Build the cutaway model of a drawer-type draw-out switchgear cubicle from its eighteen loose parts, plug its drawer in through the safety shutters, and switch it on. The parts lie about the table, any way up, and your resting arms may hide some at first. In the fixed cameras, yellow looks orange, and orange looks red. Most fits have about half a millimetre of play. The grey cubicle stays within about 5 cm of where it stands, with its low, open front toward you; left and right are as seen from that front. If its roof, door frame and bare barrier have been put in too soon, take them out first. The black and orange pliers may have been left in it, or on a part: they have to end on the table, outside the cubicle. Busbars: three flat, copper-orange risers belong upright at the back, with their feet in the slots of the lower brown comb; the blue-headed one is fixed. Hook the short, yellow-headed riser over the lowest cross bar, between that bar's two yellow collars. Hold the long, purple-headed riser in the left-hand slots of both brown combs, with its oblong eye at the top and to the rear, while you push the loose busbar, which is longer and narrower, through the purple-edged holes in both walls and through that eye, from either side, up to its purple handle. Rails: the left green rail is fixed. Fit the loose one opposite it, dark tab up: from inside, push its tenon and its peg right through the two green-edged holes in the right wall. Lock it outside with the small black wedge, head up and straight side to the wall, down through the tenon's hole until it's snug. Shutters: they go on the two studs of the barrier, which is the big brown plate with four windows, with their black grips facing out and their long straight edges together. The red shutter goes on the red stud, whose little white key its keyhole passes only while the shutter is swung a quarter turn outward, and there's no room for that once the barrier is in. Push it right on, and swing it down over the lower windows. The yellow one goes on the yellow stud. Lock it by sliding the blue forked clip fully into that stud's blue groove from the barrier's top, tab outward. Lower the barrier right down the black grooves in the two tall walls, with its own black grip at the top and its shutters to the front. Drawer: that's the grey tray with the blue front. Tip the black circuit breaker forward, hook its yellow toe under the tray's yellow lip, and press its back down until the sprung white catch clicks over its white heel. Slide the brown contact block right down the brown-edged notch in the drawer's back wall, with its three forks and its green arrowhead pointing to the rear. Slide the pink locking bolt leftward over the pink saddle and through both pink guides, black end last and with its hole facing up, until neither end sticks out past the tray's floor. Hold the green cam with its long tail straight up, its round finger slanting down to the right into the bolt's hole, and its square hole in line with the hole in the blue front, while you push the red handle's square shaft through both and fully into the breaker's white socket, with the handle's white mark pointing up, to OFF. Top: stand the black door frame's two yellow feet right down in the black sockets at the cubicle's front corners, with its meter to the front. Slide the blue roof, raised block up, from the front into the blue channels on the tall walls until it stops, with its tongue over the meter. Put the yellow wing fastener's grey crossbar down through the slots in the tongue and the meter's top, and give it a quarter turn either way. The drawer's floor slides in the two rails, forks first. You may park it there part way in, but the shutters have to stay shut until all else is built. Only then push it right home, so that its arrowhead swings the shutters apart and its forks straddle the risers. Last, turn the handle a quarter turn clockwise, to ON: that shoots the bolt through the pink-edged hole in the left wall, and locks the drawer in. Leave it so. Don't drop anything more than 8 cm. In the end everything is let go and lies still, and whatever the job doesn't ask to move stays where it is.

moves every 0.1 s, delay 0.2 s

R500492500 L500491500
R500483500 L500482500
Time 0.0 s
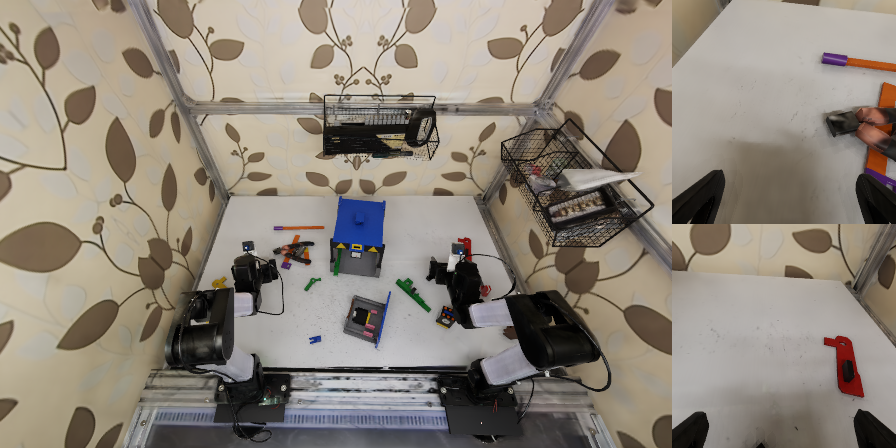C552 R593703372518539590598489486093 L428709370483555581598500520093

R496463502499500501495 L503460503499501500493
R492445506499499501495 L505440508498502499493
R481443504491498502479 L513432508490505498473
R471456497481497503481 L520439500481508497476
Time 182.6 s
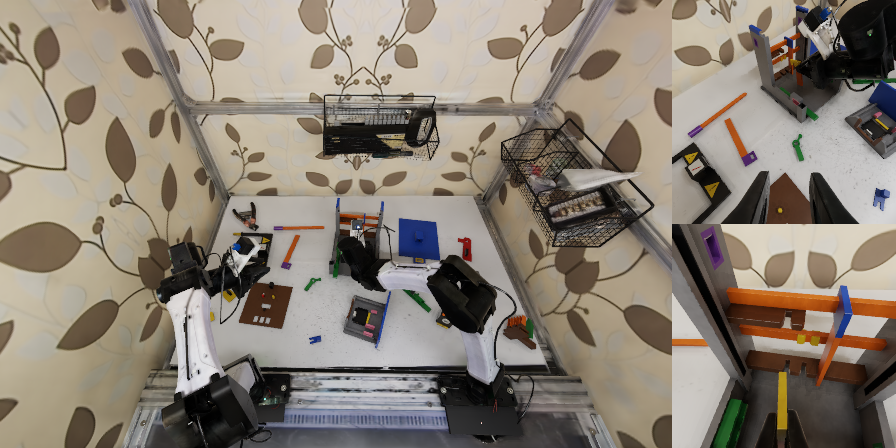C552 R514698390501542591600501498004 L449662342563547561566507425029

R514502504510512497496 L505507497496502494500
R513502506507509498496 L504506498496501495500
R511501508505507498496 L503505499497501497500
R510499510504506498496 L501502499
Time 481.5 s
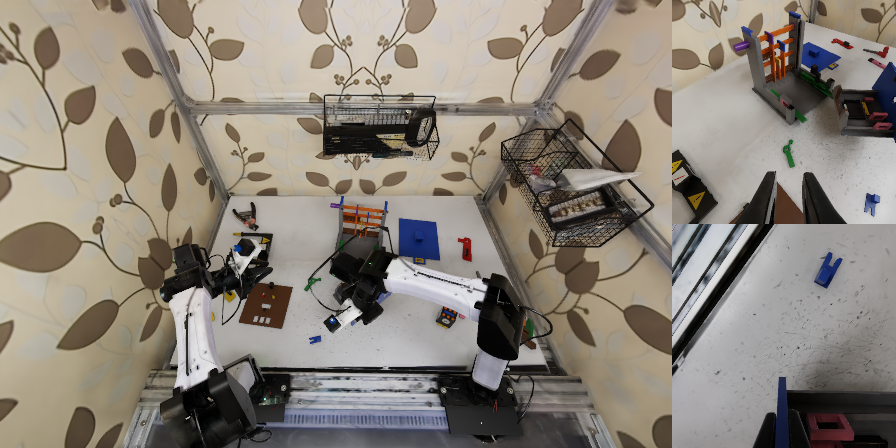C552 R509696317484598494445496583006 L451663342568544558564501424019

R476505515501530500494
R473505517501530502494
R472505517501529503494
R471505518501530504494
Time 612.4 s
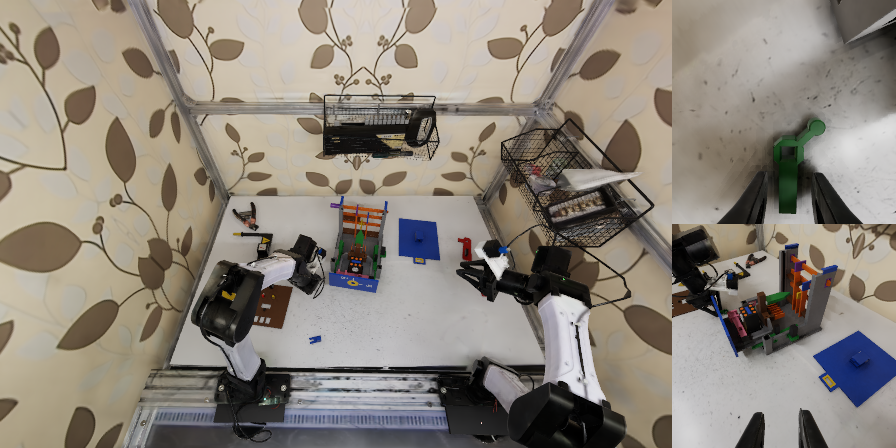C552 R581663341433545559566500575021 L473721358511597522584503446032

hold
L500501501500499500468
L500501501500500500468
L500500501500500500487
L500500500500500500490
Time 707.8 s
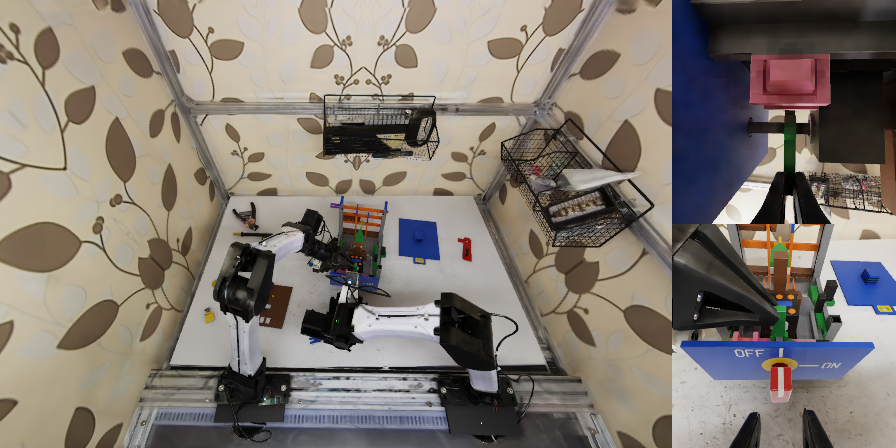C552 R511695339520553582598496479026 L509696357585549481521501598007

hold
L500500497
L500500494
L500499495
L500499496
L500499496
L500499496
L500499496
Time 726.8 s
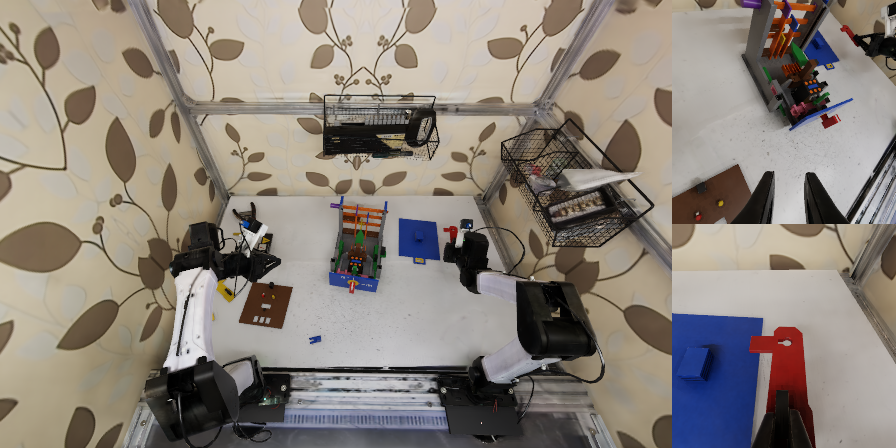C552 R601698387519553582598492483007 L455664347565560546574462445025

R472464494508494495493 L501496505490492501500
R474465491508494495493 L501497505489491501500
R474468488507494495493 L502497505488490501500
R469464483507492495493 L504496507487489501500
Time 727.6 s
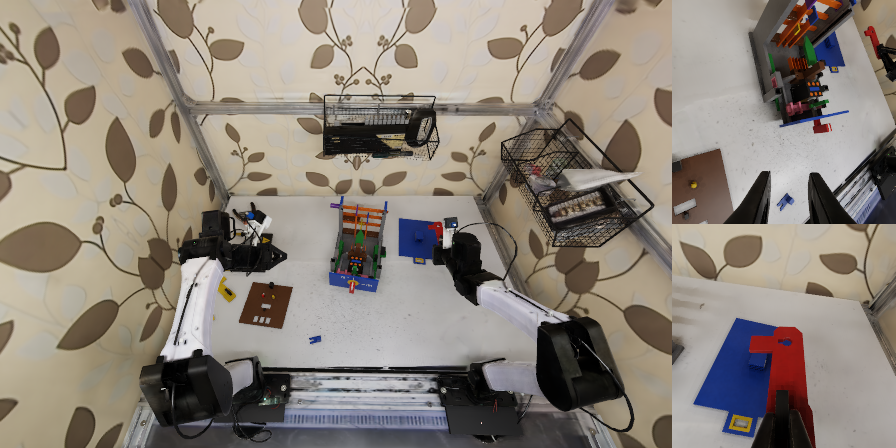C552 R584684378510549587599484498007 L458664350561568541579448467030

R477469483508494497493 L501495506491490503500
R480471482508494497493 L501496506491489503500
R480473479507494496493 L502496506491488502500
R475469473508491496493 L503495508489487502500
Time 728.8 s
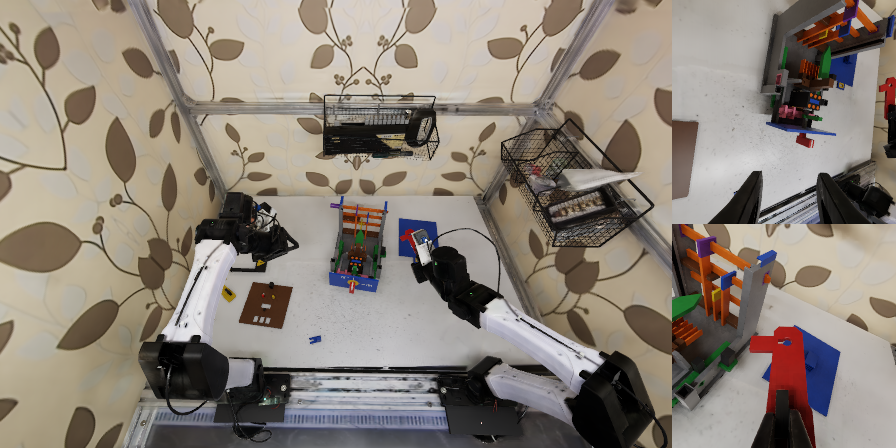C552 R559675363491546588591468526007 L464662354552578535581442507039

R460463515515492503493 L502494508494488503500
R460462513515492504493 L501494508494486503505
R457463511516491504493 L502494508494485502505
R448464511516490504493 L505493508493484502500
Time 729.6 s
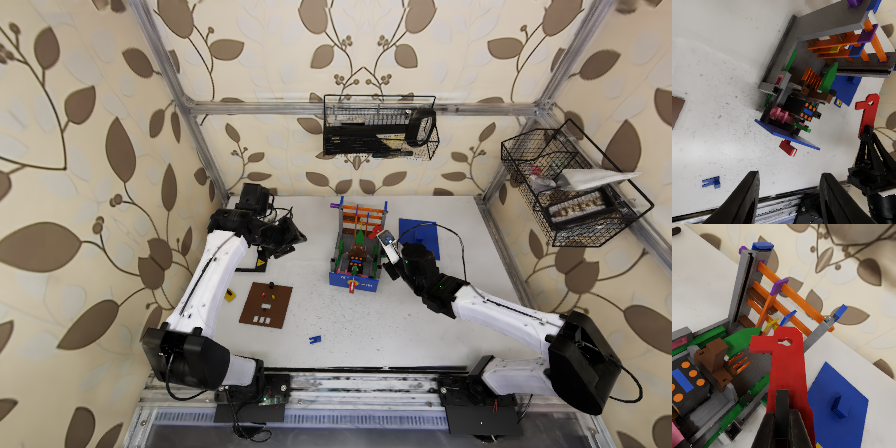C552 R536674366476541588581459541007 L470660356546582533576444534043

R457468504514492506493 L503494507496486503500
R458469503514493506493 L503495509497485502500
R456469501514493507493 L504496509496484502500
R447470499514490506493 L507496510496483502500
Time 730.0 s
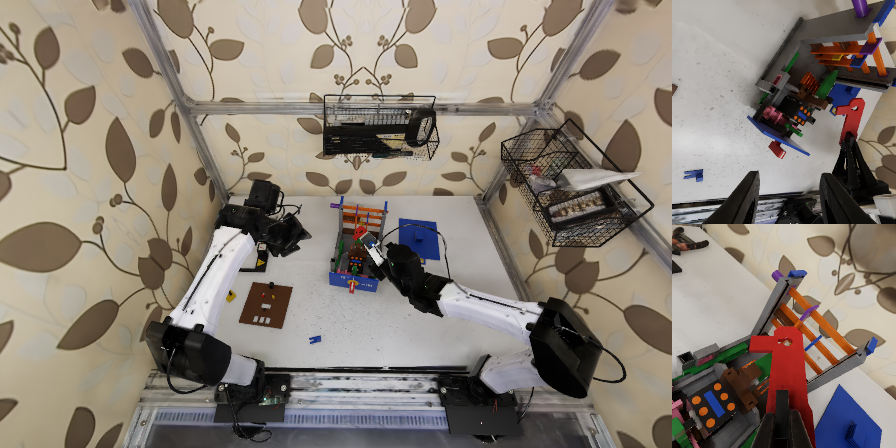C552 R524675366468538587576455547007 L473659357543584533570446546043

R457470499513492507493 L504495510498486502500
R459470498513493507493 L502502511500490503500
R457471496513493508493 L501508512502493504500
R452472494513492508493 L503512514503495504500
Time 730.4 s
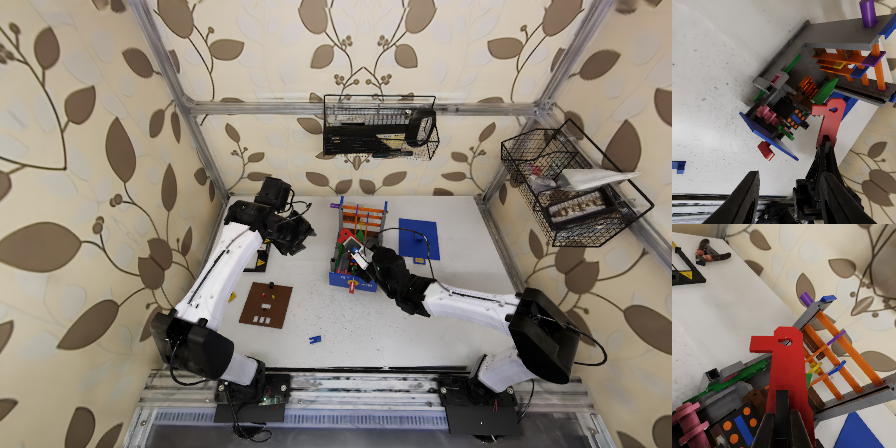C552 R513676364462535585570450552007 L476660358540586533564448557043

R458474494512492508493 L503514513502497504500
R465473495512494508493 L501509512503497504500
R470471496511495509493 L499503510504498503500
R471470495511496510493 L498500507504498503500
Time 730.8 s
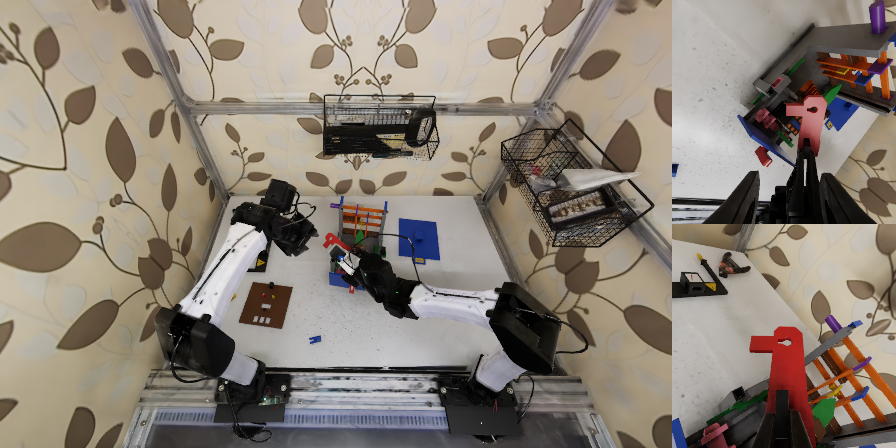C552 R502678361455533583564447555007 L478663360539586533563449559043

R474471496510496510493 L498499506503498503500
R477471497509497510493 L497499505503498504500
R479471498508498509493 L497499505503499504500
R480471498508498509493 L498499504503499503500
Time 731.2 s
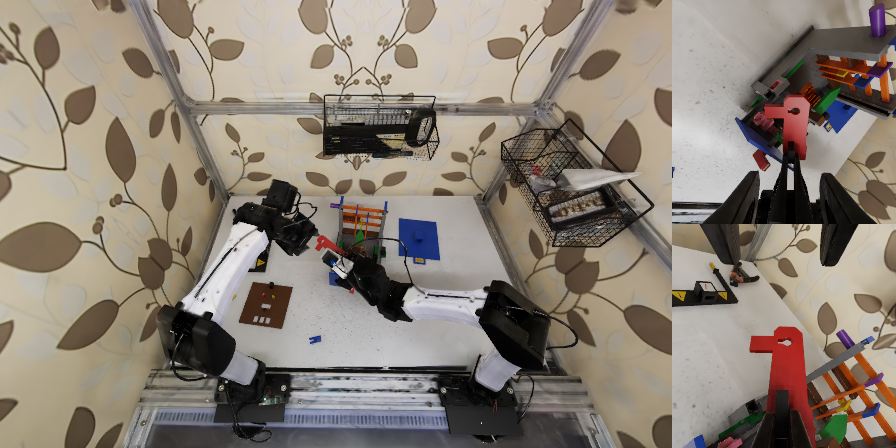C552 R497678360452530582562445556007 L478664360539586534562449559043

R480472497508498509493 L498499504502499502500
R481475497508498509493 L499499502
R483475498507498509493
R485474499507498509493
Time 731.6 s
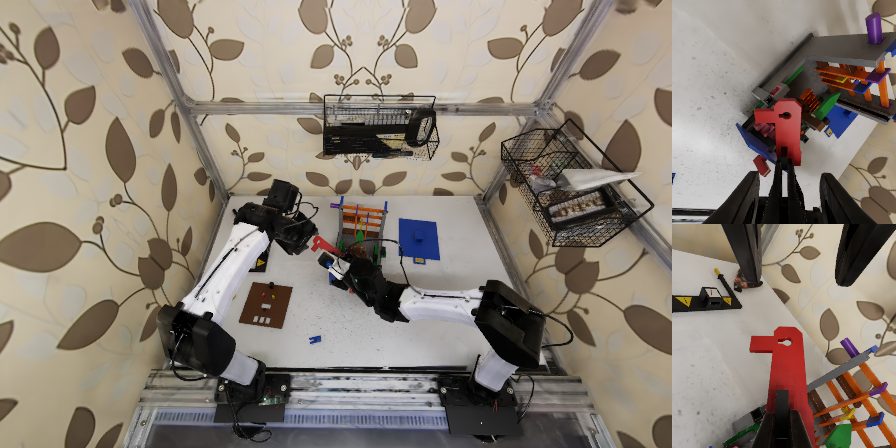C552 R494678359450529582560444557007 L477664361536586536563449559043

R487471500507499510493
R487471500507499510493
R487472500507499510493
R487472500507499510493
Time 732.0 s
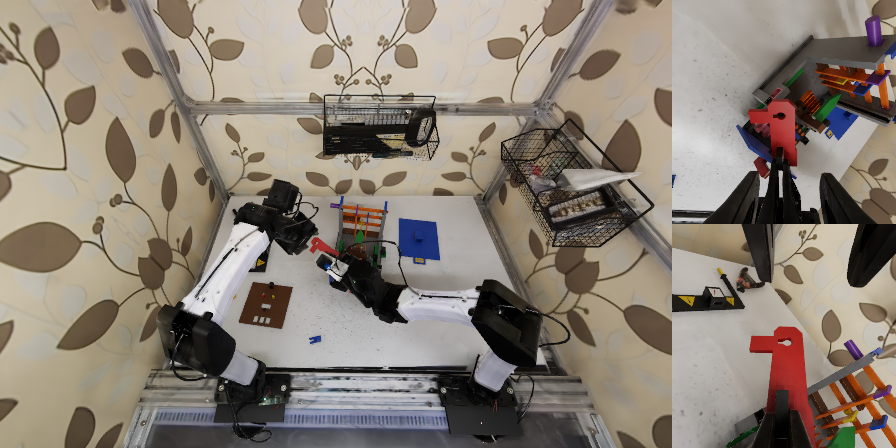C552 R494679358450529582560444557007 L477664361536586536563449559043

R490475500506499509493
R494481501504500507493
R498488501503501505493
R499494501
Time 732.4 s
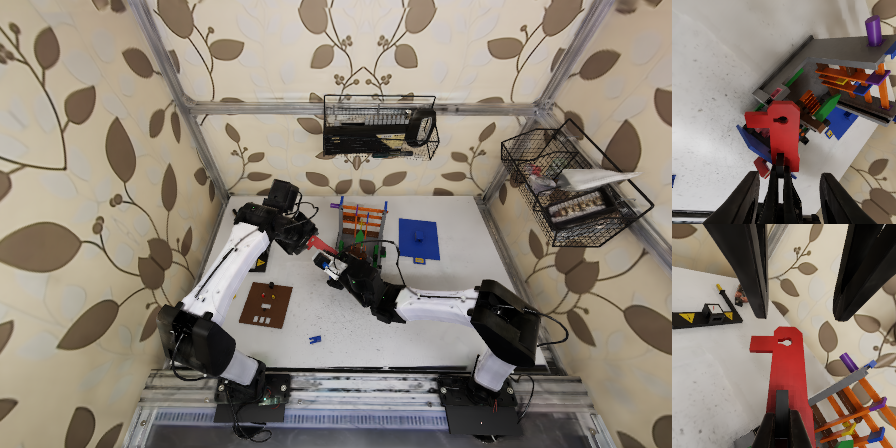C552 R491673358447522582563445555007 L477664361536586536563449559043

R500498500
hold
R500503500
R500503500
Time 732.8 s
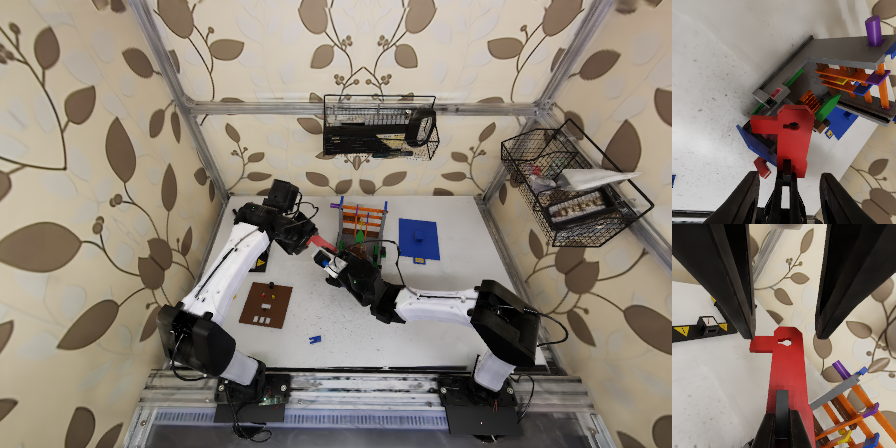C552 R491671358447519583565446553007 L477664361536586536563449559043

R500503500
hold
hold
hold
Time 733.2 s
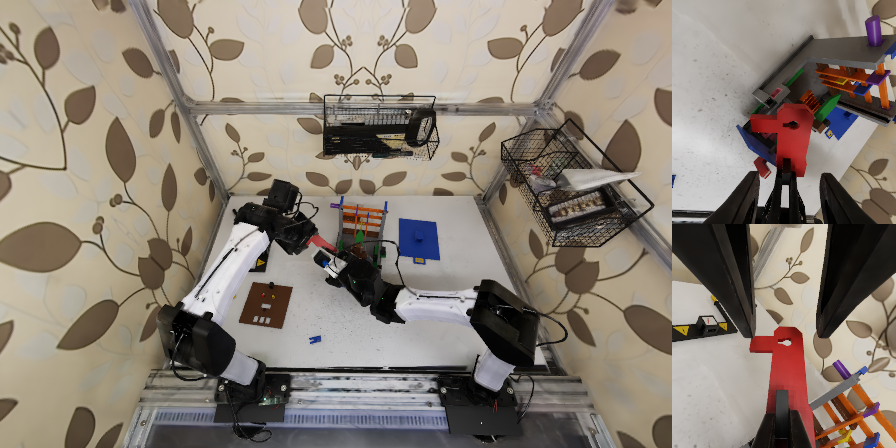C552 R491671358447519583565446554007 L477664361536586536563449559043

L502503503
L505507506501501500500
L506512508
L507516509
L505518508
L504517507
L503515506
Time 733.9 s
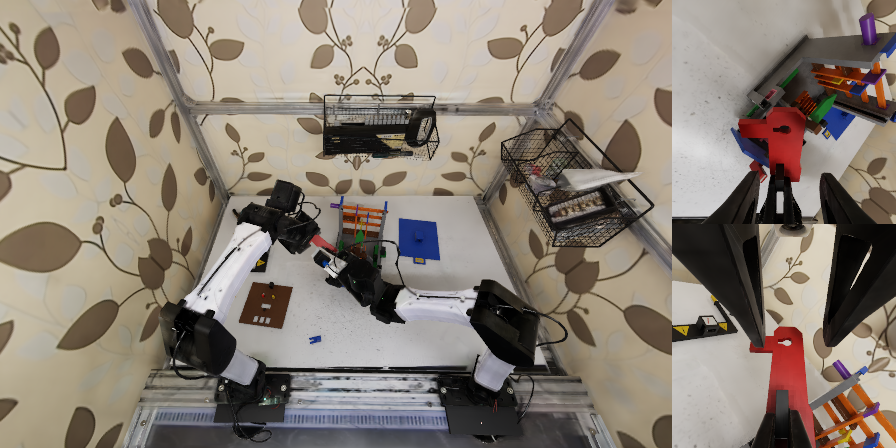C552 R491671358447519583565446554007 L479665363537585537563448557043

L503514504
L503514504
L502514504
L501513503
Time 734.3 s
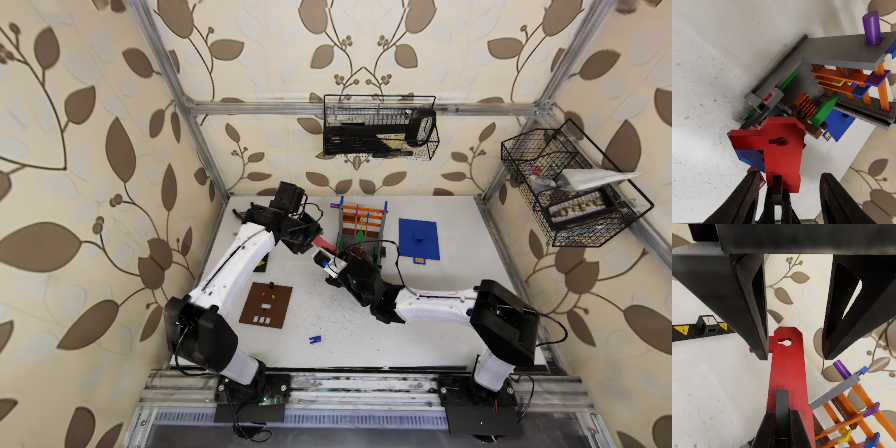C552 R491672358447519583565446554007 L481667365537585537564447556043

L500513503
L500511502
L499510501
L499510500498500502460
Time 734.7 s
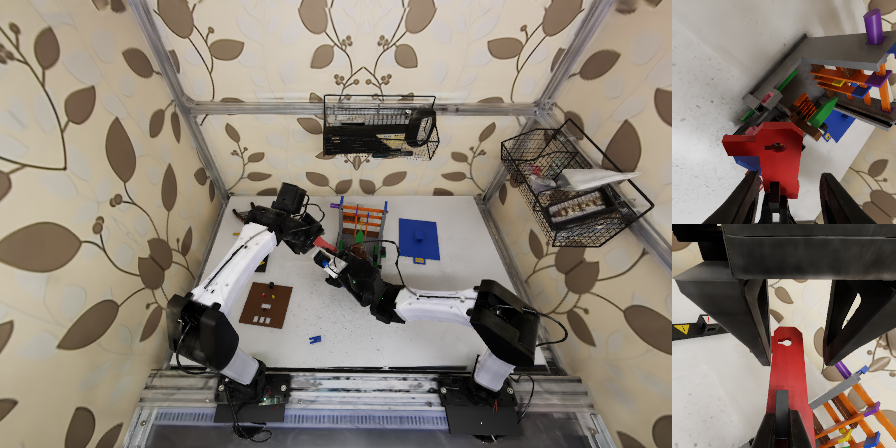C552 R491672358447519583564446554007 L481669366537585538563447556043

L498510500498500502460
L498510500498500502478
L498509500
L499505500
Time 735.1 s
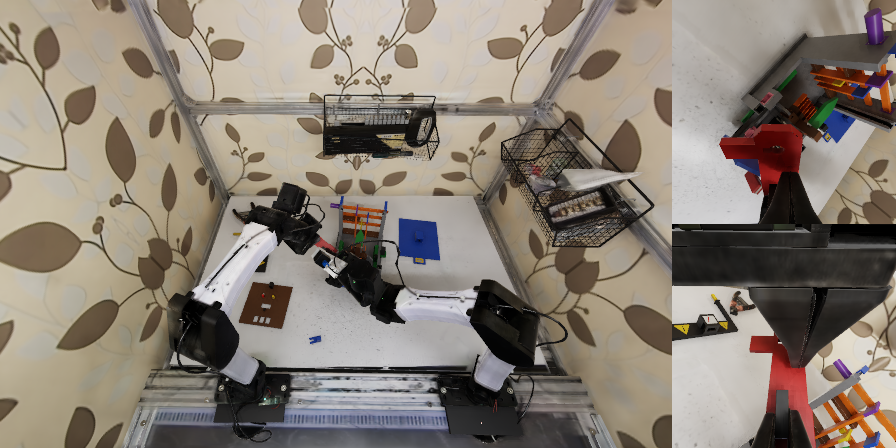C552 R491672358447519583564446554007 L482670366537585537564448557000

hold
hold
hold
hold
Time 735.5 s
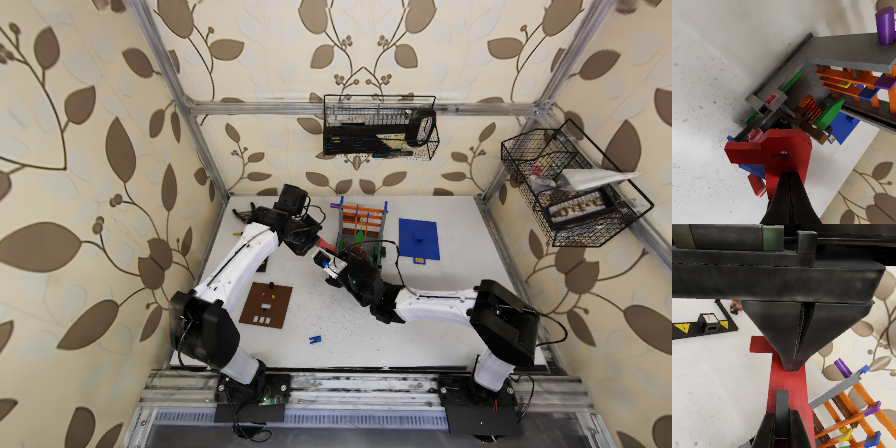C552 R491672358448520583564446554007 L481671366536586536564449557000

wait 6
L499500500500500500540
L499500500500500500540
L500500500500500500530
L500500500500500499506
hold
hold
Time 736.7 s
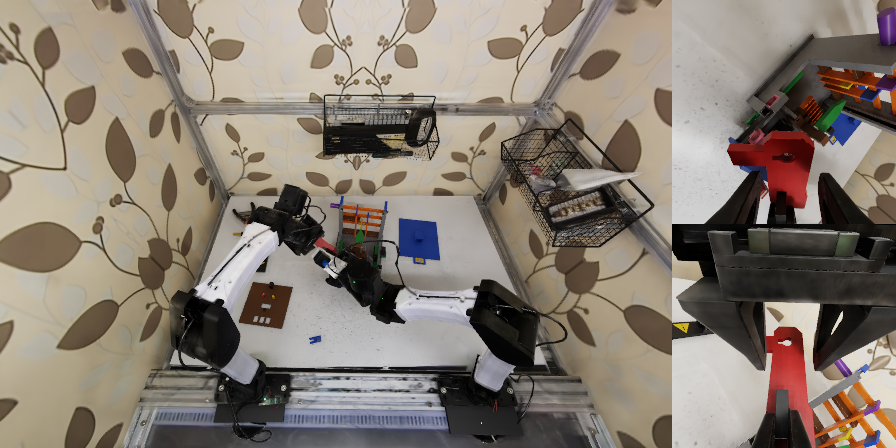C552 R491672359448520583564446554007 L481671366536586536564449557044

hold
L501499499
L501498499
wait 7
L497494498
L494489496
L491481492
L488473489
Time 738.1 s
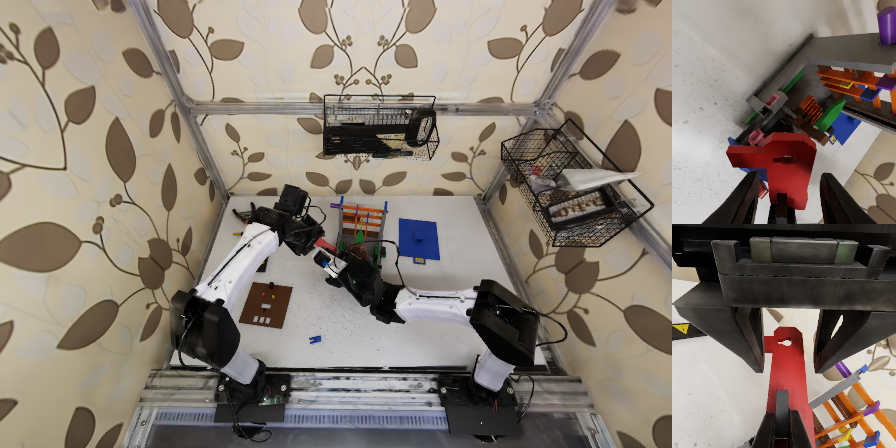C552 R491672359448520583565446553007 L481671366536586536564449557044

L488468488
L489468486
L492479489
L494488492
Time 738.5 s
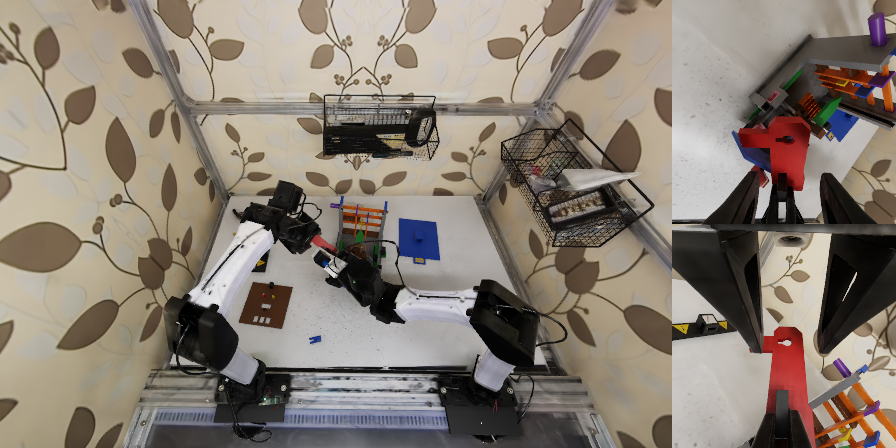C552 R491672359448520583565446553007 L479665363537586537564448557044

L496494494
L497495496
L497494498
L497493498
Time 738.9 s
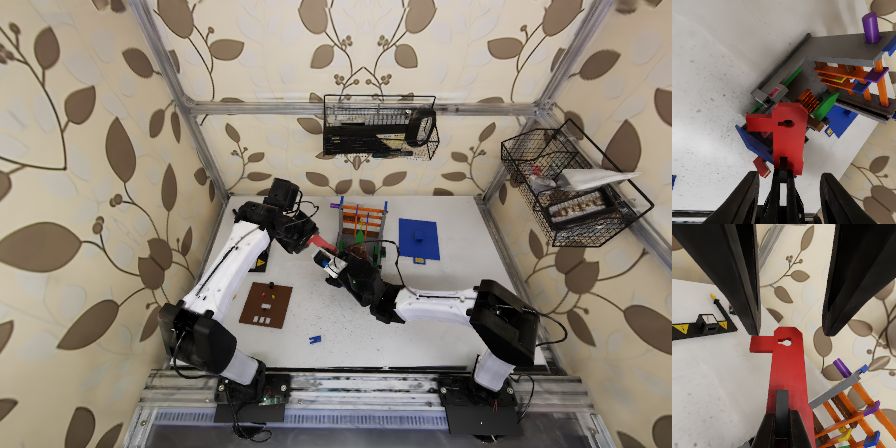C552 R491672359448520583565446553007 L478663362536586535564449557044

L498493499
L499494499
L499496499
hold
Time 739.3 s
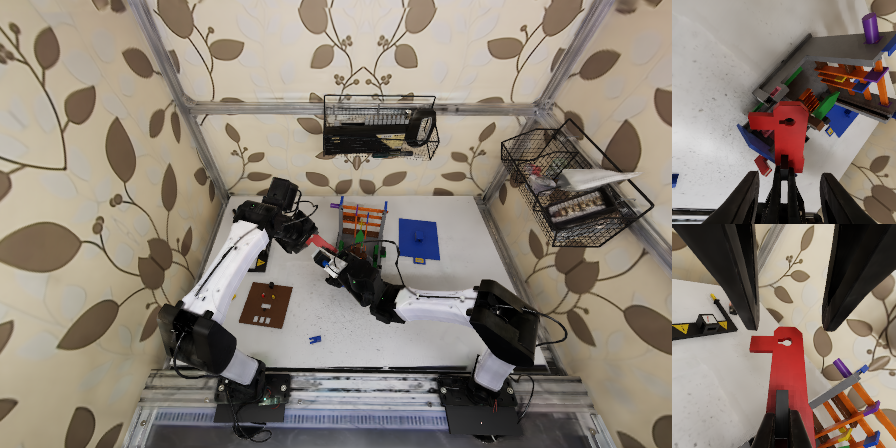C552 R491672359448520583565446553007 L477662362536586536564449557044

hold
hold
hold
R499500501 L500503502500499500500
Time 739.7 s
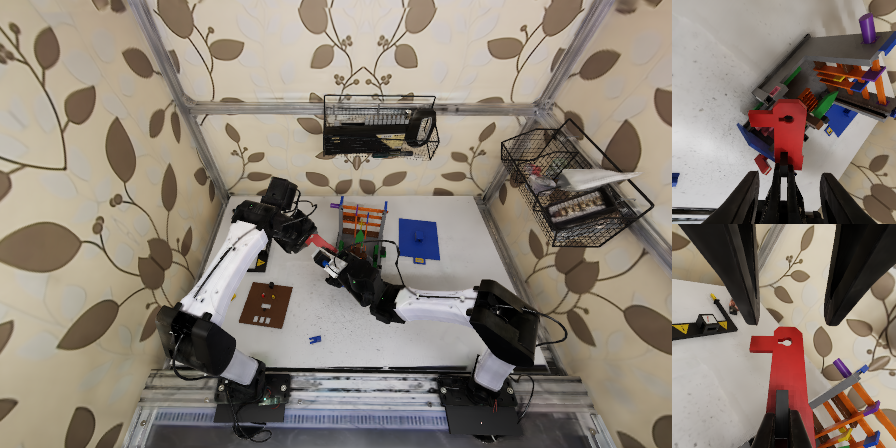C552 R491672359448520583565446554007 L477662361536586536564449557044

R498500502500499500493 L499505504
R498500503 L499506505
R498500503 L499506505
R499500503 L500506504
R499500503 L501506504
R499500503 L501506504
R499500503 L501506503
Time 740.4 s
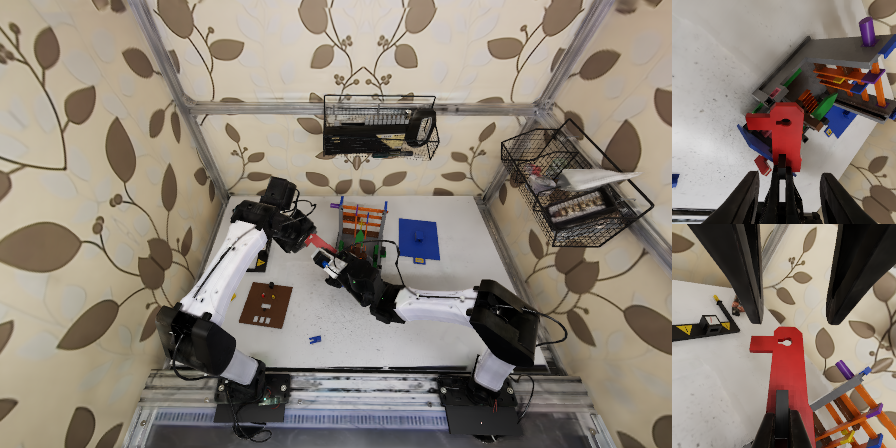C552 R490672358446520582564446555007 L476661362536586537564449557044

R499501502 L501507502
R500502502 L500506501
R500502501 L500505501
L500504501
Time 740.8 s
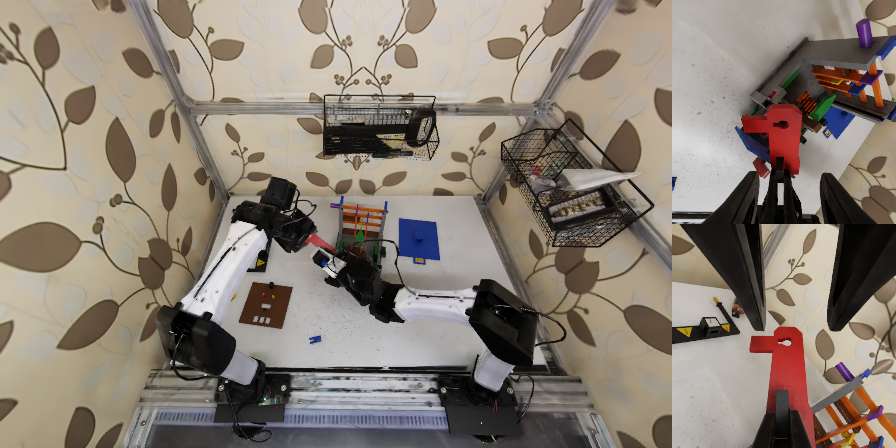C552 R490672358446519582564446555007 L477662362536585537564448557044

L500504500
L500503500
hold
hold
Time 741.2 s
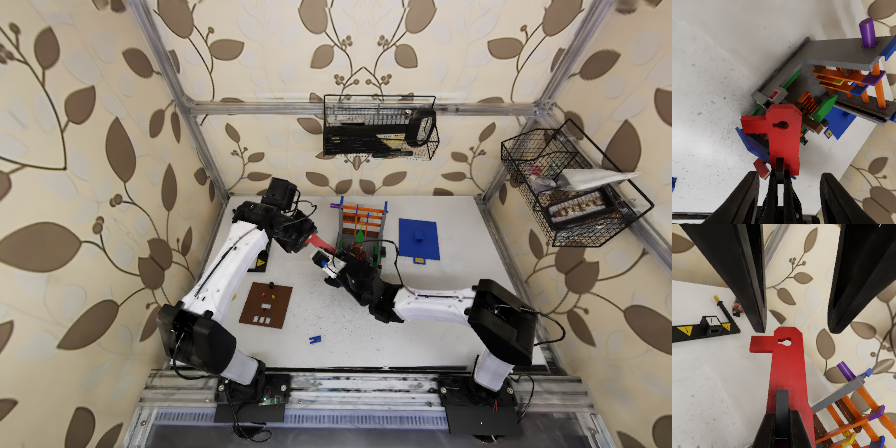C552 R490672358446520582564446555007 L477663362536586536564449557044

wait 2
L502505501499499500500
L505510502
L506515504
L506516505
L506512506
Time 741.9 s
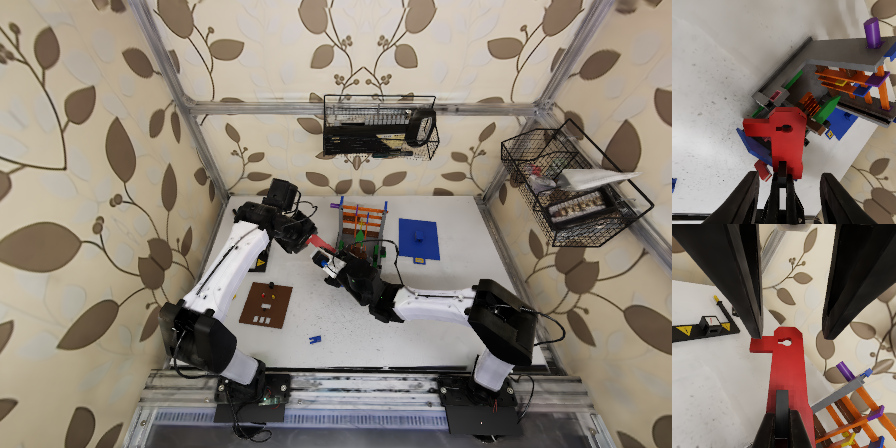C552 R490672359446520582564446555007 L477666363536586535564450558044

L506508506
L506506505
L506505504
L506506504
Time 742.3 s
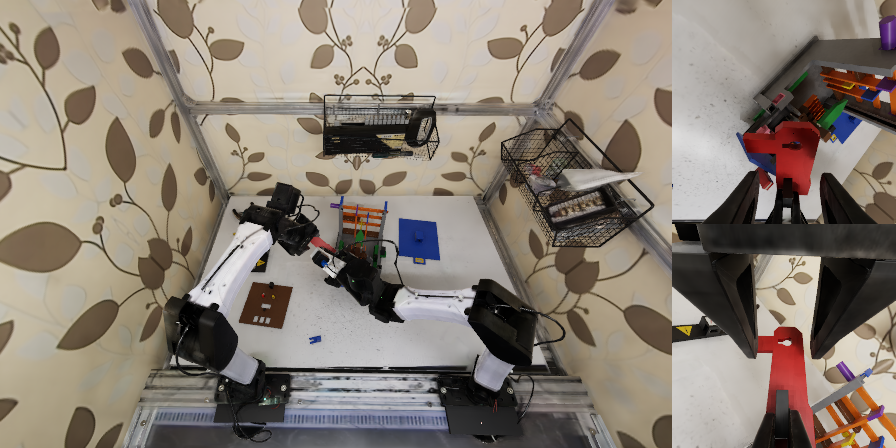C552 R490672359446520582564446555007 L478669364536586535563450559044

L505506504
L504506503
L504505502
L503503501
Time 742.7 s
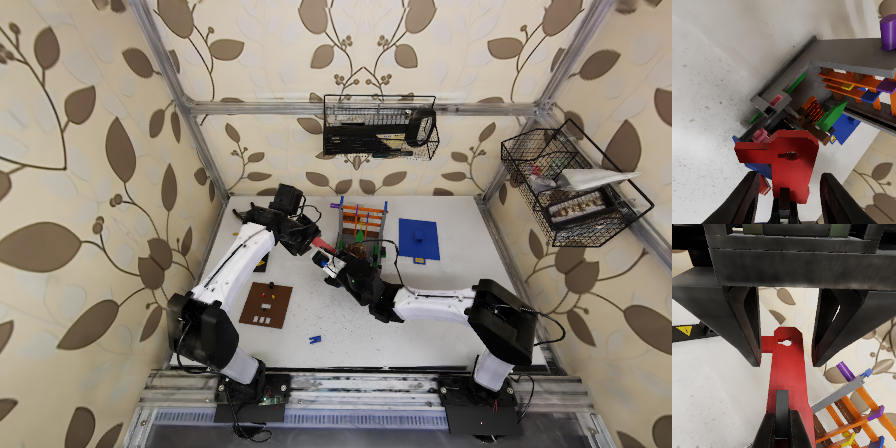C552 R490672359446520582564446555007 L479671365537586535563449559044

L502501501
L502501501500499501460
L501501500500499501460
L501501500500499501473
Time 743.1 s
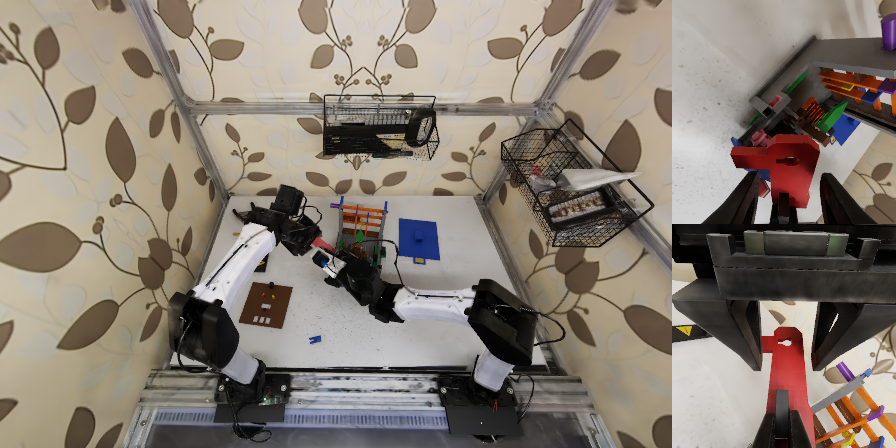C552 R489672359446520582564446555007 L480672366537586536563449558027

L501501500500499501473
L501501500500499501473
hold
hold
hold
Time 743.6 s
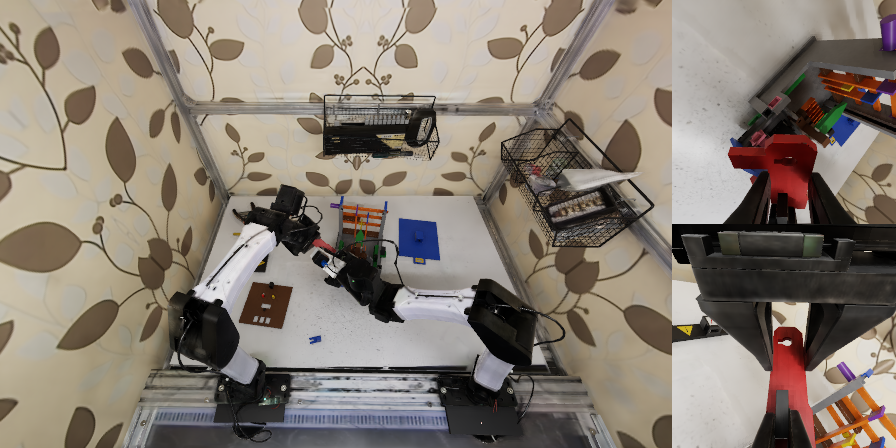C552 R490672359446520582564446555008 L480672366536586536563449558028

hold
hold
R502503500499500499514
R503507500499500498514
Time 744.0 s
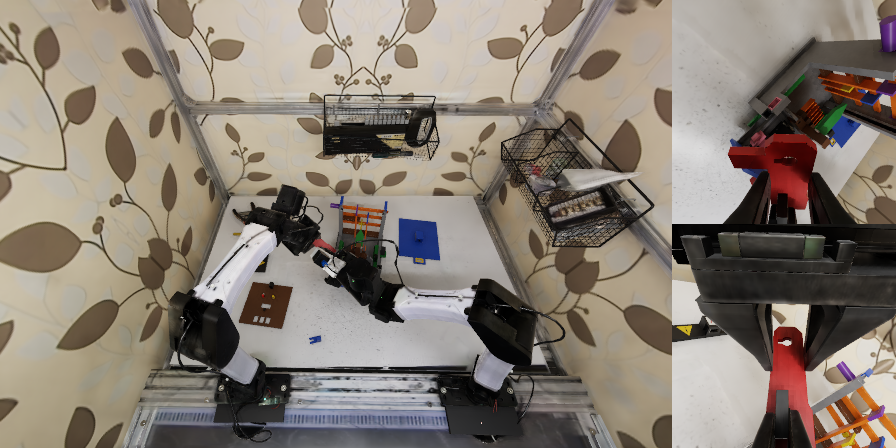C552 R490672359446520582564446555008 L480672366536586537563449558028

R503507499499500498512
R502507499 L498499500
R505507495 L497498500
R507506491499502498500 L498498500
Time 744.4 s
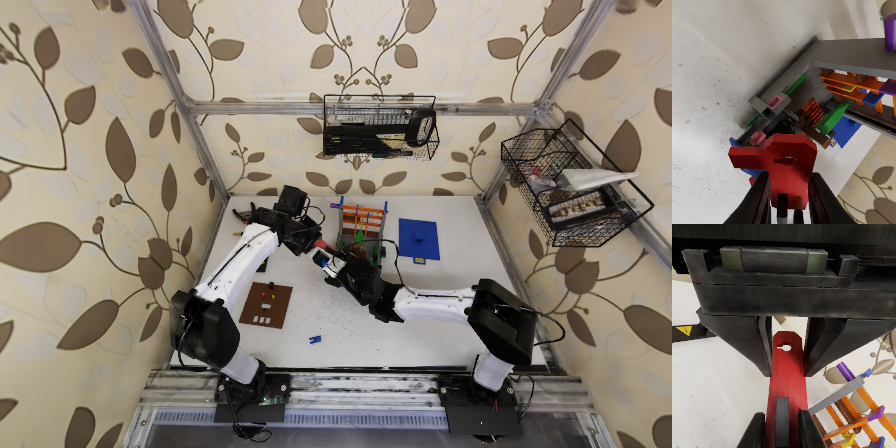C552 R490672359446519582564446555020 L481672366535586536563450559028

R511506486498502498500
R515506483498502498500
R515503482
R515494480499500500500
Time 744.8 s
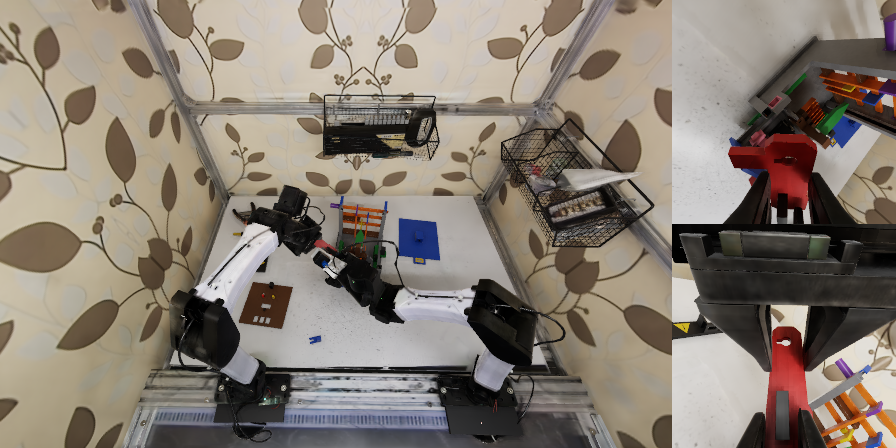C552 R491674358448521583564445554020 L481672366535586536563450559028

R515489479500499501500
R512492482
R509498487
R506505492
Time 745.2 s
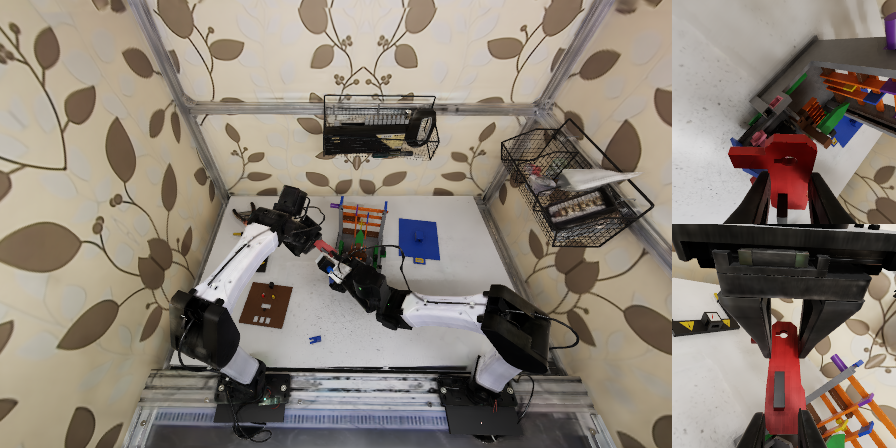C552 R494669353447518583565446554020 L480672366535587536563450559028

R506509493497500497500
R506509493497500497500
R505507493498500498500
R503503496
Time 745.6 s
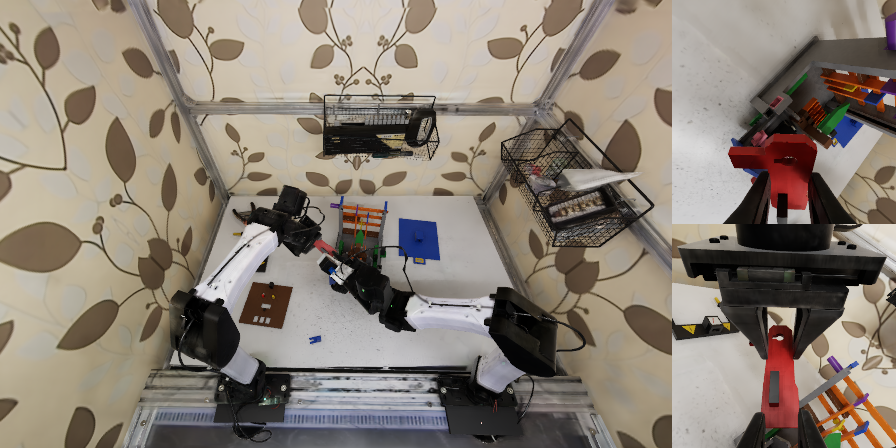C552 R494669352447518583564445554020 L480672366535587536564450559027

R502501498
hold
hold
hold
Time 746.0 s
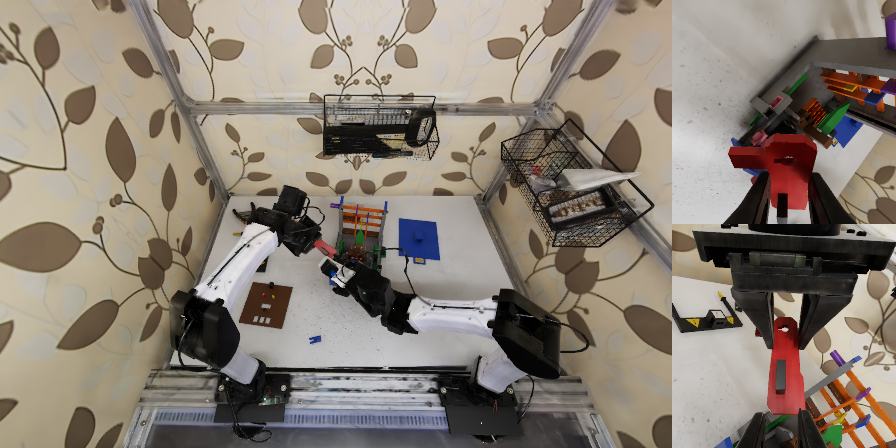C552 R496671351447520582564445554020 L480672366535587536564450559027

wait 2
R511499509498499498500 L495502501502503503490
R521499518497499497500 L491505501503507506490
R532499523495498495500 L487509501504510509490
R538501525494498494500 L486512500504512511490
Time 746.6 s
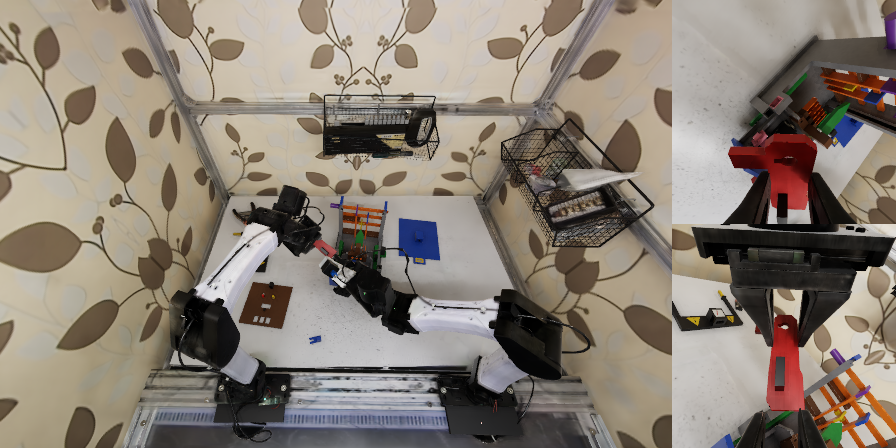C552 R498670352447522582563446555020 L479672366535587536565450557027

R536505520492496493500 L486515498504513513490
R535509514491494492500 L486517497503514514490
R536512510490493492500 L484517498503514514490
R537512508490493492500 L483517498503514514490
